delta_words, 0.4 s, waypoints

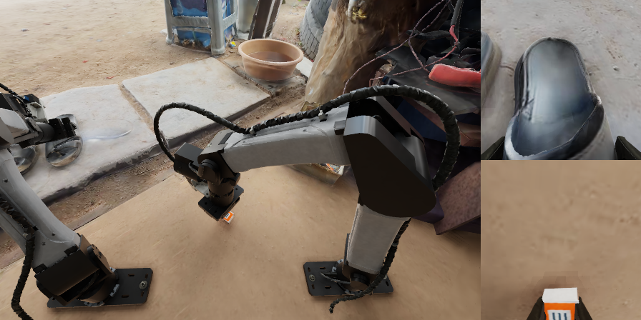R -23 513 257, 0 100 4, 61 -3 79, 24. L -606 497 537, -26 62 74, 92 -7 38, 89. Camera 541, 4 75 66, 100 -5 0

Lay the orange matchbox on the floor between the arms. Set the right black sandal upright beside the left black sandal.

R right 5 down 14 near 9 tipnear 3 tipright 1 close 6 L down 3 away 11 tipaway 2 cw 3 tipleft 1 close 5
